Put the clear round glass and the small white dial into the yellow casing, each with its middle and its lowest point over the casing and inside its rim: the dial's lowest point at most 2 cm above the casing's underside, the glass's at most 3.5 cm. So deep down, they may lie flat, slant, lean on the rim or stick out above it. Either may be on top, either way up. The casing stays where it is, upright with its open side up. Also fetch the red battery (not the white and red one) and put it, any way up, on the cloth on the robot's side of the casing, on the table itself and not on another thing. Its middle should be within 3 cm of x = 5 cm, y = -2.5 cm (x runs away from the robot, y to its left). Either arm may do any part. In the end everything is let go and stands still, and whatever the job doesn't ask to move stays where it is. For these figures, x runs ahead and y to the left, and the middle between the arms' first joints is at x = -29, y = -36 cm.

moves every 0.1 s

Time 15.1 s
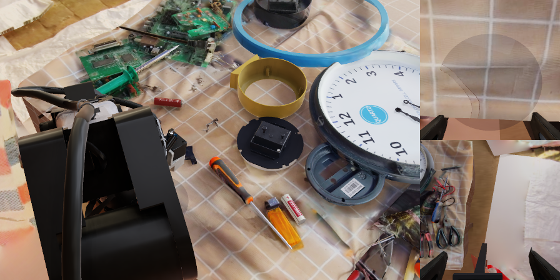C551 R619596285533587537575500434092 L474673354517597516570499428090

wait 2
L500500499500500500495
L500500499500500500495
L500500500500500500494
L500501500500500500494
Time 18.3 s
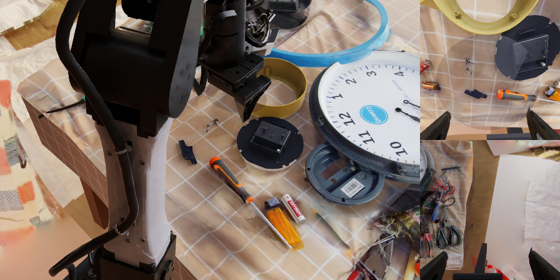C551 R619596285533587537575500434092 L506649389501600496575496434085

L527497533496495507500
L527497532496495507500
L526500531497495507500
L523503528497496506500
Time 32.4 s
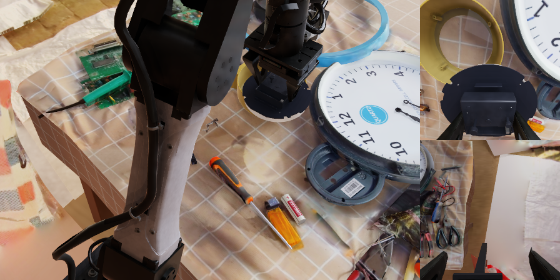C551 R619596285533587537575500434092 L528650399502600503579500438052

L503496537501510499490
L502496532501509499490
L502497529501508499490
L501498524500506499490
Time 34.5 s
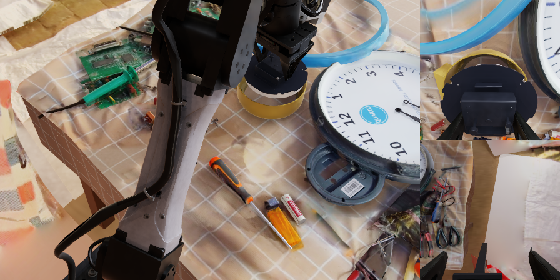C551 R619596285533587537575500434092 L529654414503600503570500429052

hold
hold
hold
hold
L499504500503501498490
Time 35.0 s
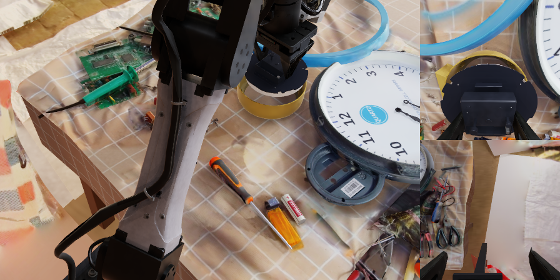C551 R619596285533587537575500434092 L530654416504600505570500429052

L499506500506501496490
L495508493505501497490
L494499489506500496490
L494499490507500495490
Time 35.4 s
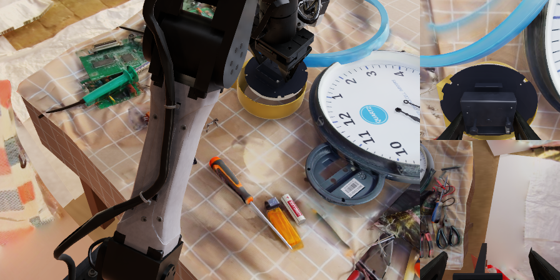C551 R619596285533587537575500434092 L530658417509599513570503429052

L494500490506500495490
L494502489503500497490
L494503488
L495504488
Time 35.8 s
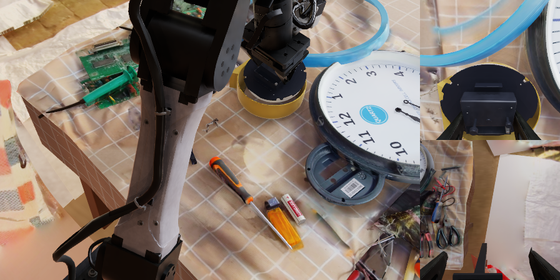C551 R619596285533587537575500434092 L529659417513597519570505429052

L495506487
L494509487497501501490
L494510487496501502490
L495513487493500504490
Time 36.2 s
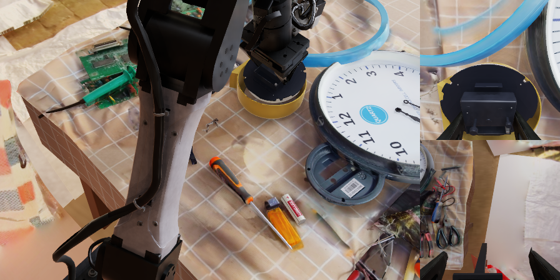C551 R619596285533587537575500434092 L529659417513597520570505429052

L495516488490500505490
L496517490489500506490
L500513497491500505490
L502506501493500504490
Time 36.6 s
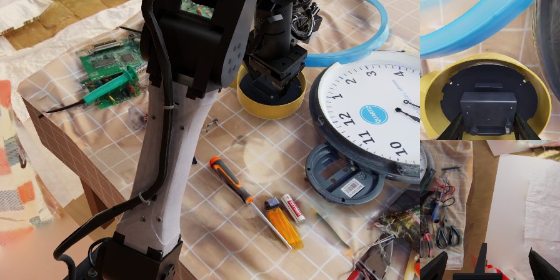C551 R619596285533587537575500434092 L528664414507600507570500429052

L502503502494500504490
L502503500496500503490
L501502499
L501499497
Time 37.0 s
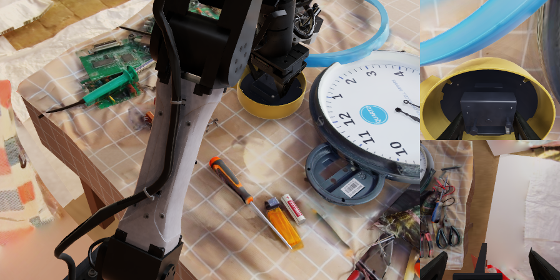C551 R619596285533587537575500434092 L528665415505600503570499429052

L501499497
L501499497
L501499497
L501499498
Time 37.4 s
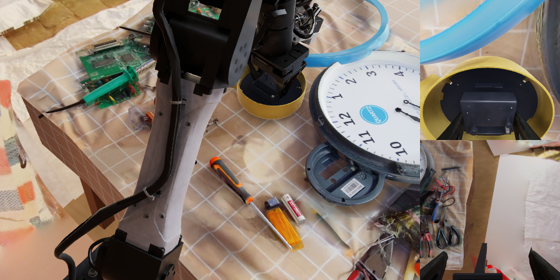C551 R619596285533587537575500434092 L528665415504600503570499429052

hold
hold
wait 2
L500500500500500500515
L500500500500500499515
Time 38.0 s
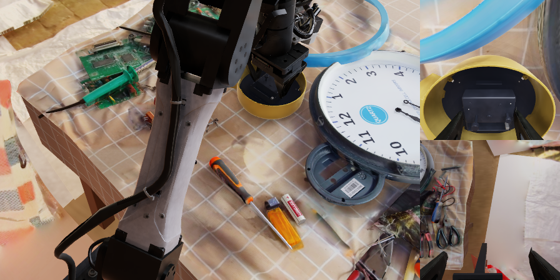C551 R619596285533587537575500434092 L528665415504600503570499429055

L500500499500500499510
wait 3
L500489499
L500479499
L498465501
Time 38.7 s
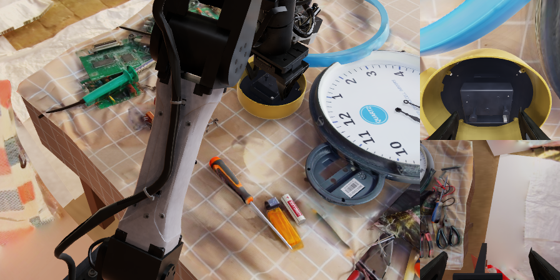C551 R619596285533587537575500434092 L527663413503600500570498429065

L496456505503500499500
L488461505504507498500
L480469505505514497500
L468477504504520496500
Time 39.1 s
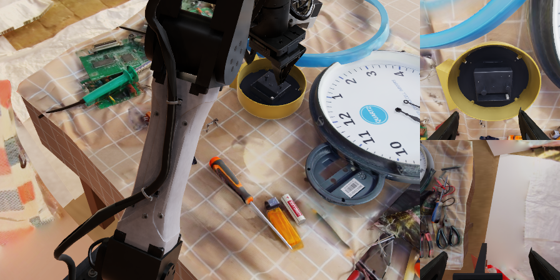C551 R619596285533587537575500434092 L525656414503600501567499426065

L462484499503524496500
L460492496502527496500
L461496495501530496500
L462496495501531495500
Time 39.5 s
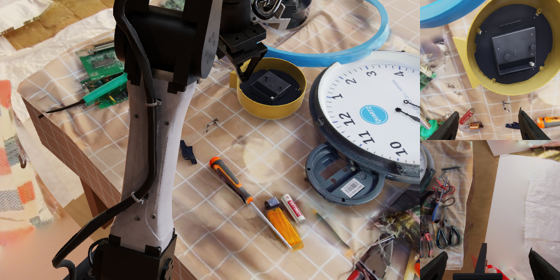C551 R619596285533587537575500434092 L511654415505600501551498414065

L463496495502531494500
L464495495502531494500
L464495495503531494500
L465496495503531494500
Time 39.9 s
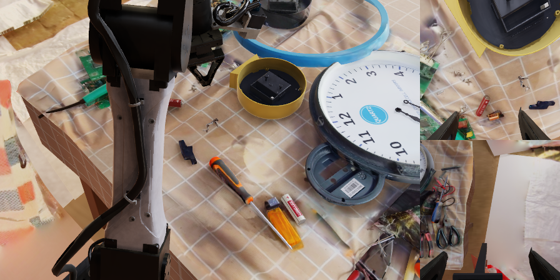C551 R619596285533587537575500434092 L496655415509600498524496403065

L466497495503531494500
L479495496503524495500
L484499495502523495500
L486503494501522495500
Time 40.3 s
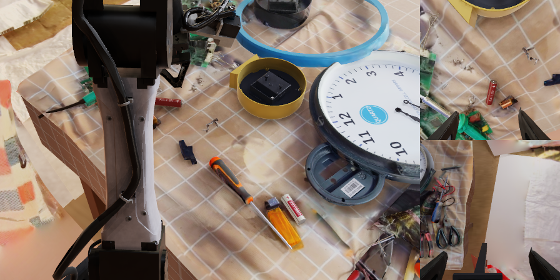C551 R619596285533587537575500434092 L487656415511599498504497400065

L488505493501518495500
L491510493500513496500
L497512494500508496500
L500512495499505497500
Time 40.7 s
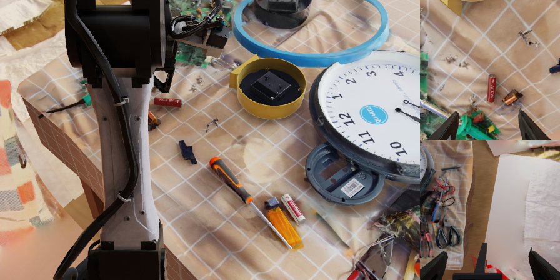C551 R619596285533587537575500434092 L483658415513599498490499401065

L499512494499503497500
L499512495499502497500
L498513494498501497500
L499512494498501497500
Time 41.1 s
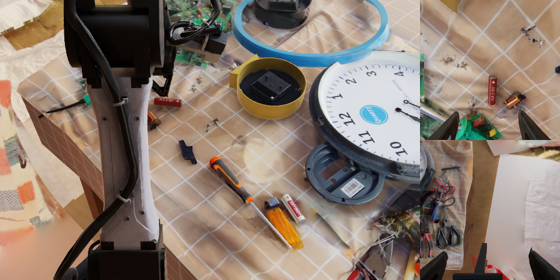C551 R619596285533587537575500434092 L483661415513599499489500401065

L499513494498501497500
L500511493497501497500
L500509493497501497500
L501508494497501497500
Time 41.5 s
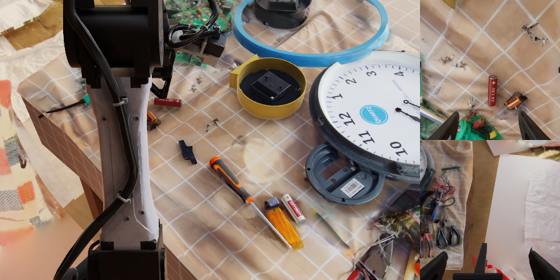C551 R619596285533587537575500434092 L482662415513599499488500401065

L501508494497501497500
L501508494497500497500
L501508494497500497500
L501507494497500497500
L501505496
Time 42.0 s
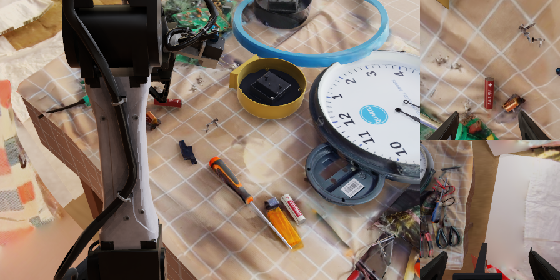C551 R619596285533587537575500434092 L482663413515599497489498401065

L501502498
hold
hold
hold
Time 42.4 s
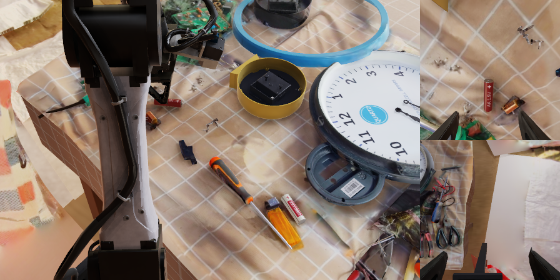C551 R619596285533587537575500434092 L483664413516599496488498401065

hold
L499507500500501501472
L499513500500502501472
L499517500500503501486
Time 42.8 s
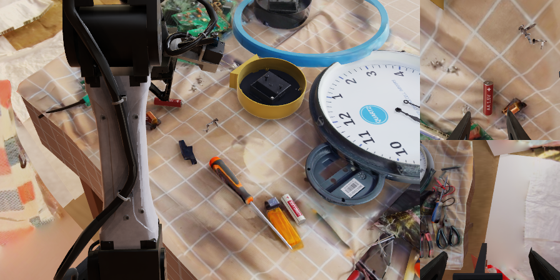C551 R619596285533587537575500434092 L483665413516599496488498401038

L500516500
L500512500
L500507501
L500506501
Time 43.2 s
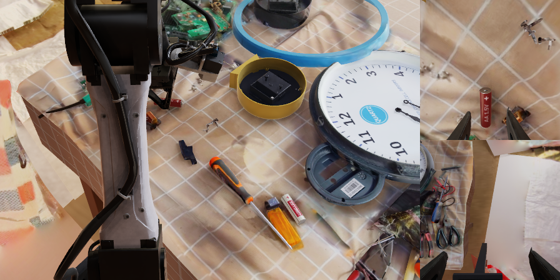C551 R619596285533587537575500434092 L483670413516599495486498401038

L501507502
L501509501
L502509501
L502507501
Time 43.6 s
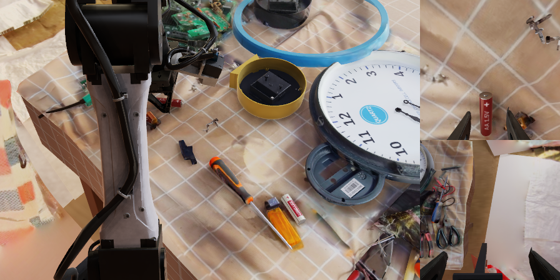C551 R619596285533587537575500434092 L483673413516599495486498401038

L502504501
L502501501
L502500501
L502500502
L502500502
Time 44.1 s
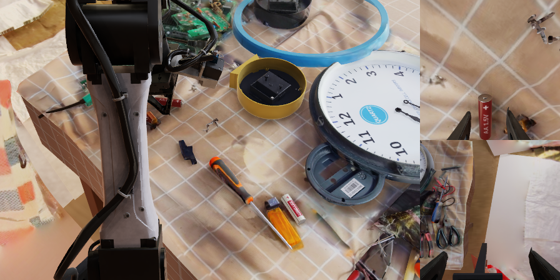C551 R619596285533587537575500434092 L483674412516599495486498401038

hold
hold
hold
L500500501500500501470
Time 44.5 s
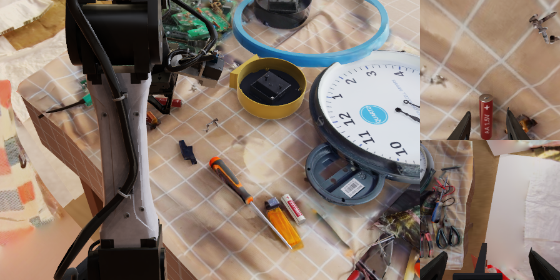C551 R619596285533587537575500434092 L483674413516599496486498401030

L500500501500500501470
L499500501500500500486
L500499501500501500495
L500500501500501500495
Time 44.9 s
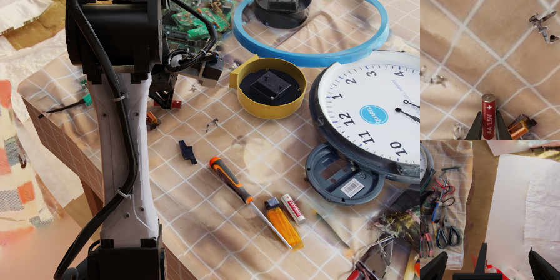C551 R619596285533587537575500434092 L482674413516599496486498401013

L500500501500500500495
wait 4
L500488501
L500476501
L504463500
L508453501504500500490
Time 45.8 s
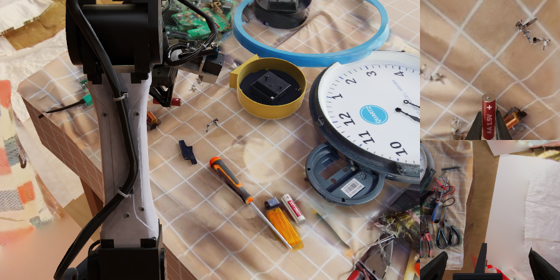C551 R619596285533587537575500434092 L483670411515598490486493401013

L519457494506500500490
L529461490508500500490
L532468485507499500490
L533480476503497499490
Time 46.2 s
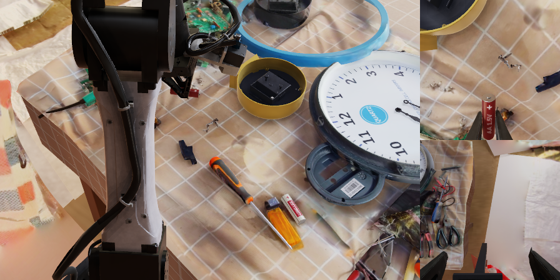C551 R619596285533587537575500434092 L492662407514599493482496402013

L532487473502496499490
L532488473503496499490
L533486474503496499490
L534486474503496499490
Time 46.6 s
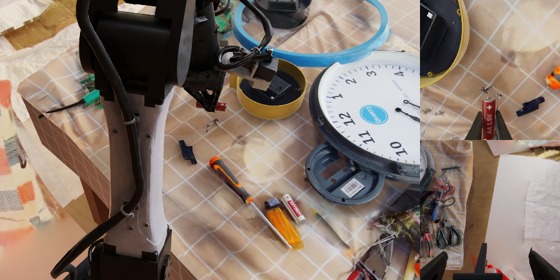C551 R619596285533587537575500434092 L504661399514599492481495402013

L531487476503495499490
L525497480503495499490
L518505486503495499490
L511507489502495499490
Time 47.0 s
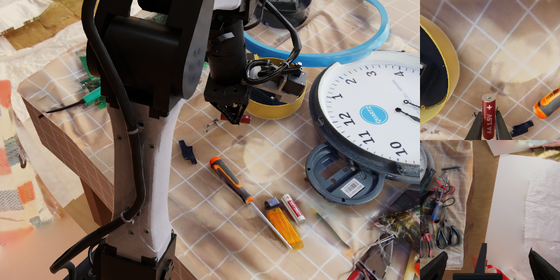C551 R619596285533587537575500434092 L513664394514599494482497402013

L506507493501496499490
L502507496502496499490
L500508497501497499490
L499508495
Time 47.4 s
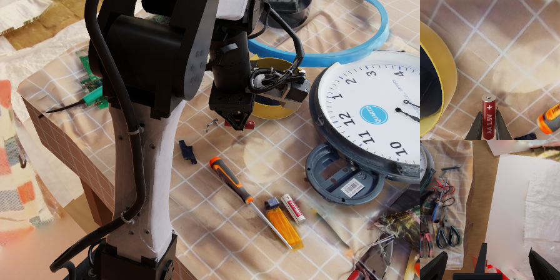C551 R619596285533587537575500434092 L514666394514599496484499401013

L499507495
L499509494
L499510494
L499511494
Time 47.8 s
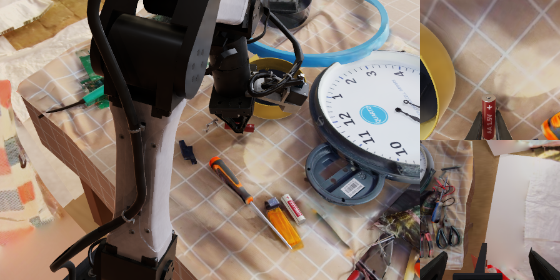C551 R619596285533587537575500434092 L514669394514599497485499401013

L499510494
L499506493
L499503494
L499502495
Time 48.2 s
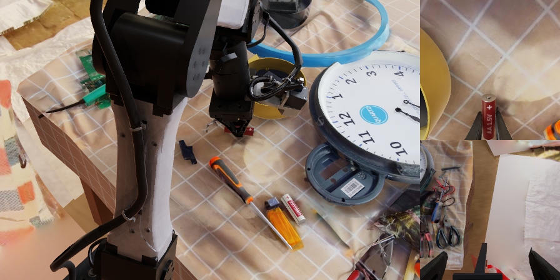C551 R619596285533587537575500434092 L514670394514599496485498401013

L499501495
L499501495
L500500496
L500500497
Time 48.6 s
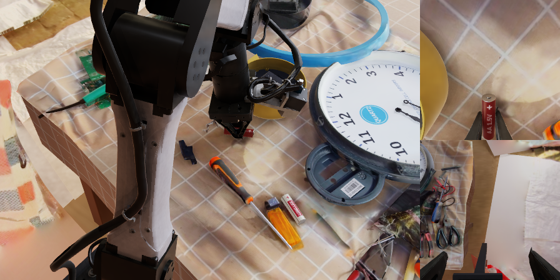C551 R619596285533587537575500434092 L514671393514599496485498401013

L500500497
L500500497
L500499497
L500499497500500500518
L500500497500500500518
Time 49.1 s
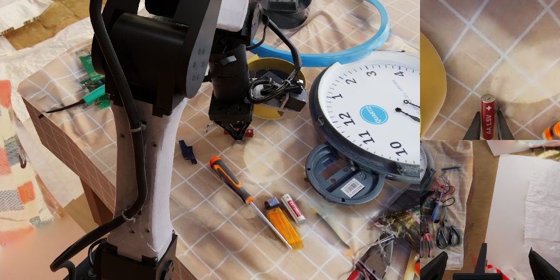C551 R619596285533587537575500434092 L514671393514599496486498401016

L500499498500500500514
L500498502
L500498502
L500498502
L501498502
L501498502
L500489502
L500479501
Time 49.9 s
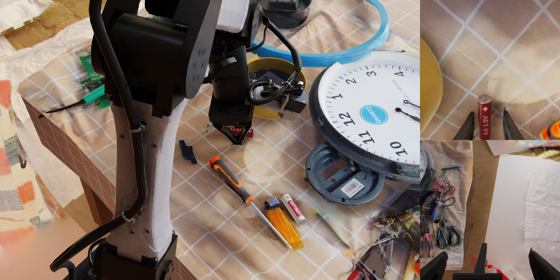C551 R619596285533587537575500434092 L513671391514599494486496401030

L501468503
L503457508504500498500
L503447511505500495500
L502443508505500493500
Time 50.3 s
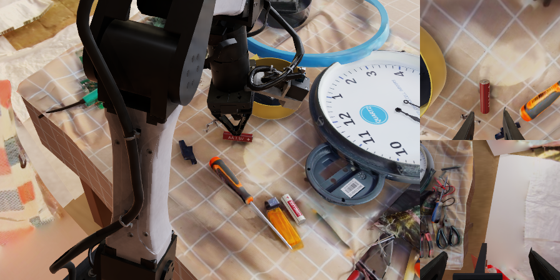C551 R619596285533587537575500434092 L513661390513599492486494401030

L502440507504501490500
L501439506504501489500
L501456508504501490500
L503473508505501493500
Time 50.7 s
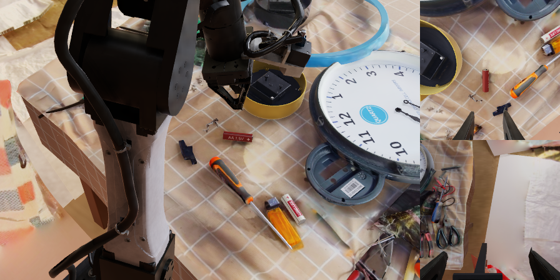C551 R619596285533587537575500434092 L513647390520598493486496401030

L503486506503501495500
L502489505502501496500
L501489505502501496500
L501489505502501497500
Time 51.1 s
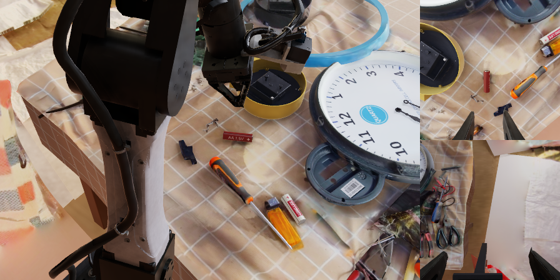C551 R619596285533587537575500434092 L513645390521597494486497401030

L501490504502501497500
L501493503
L500496501
L500497501
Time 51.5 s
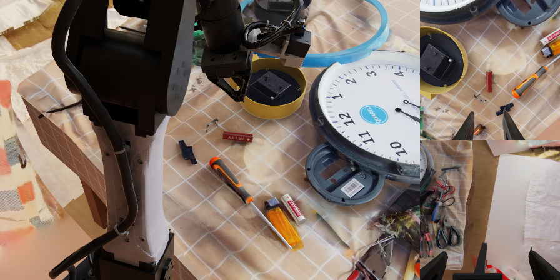C551 R619596285533587537575500434092 L513644391523597495485498401030

hold
hold
hold
hold
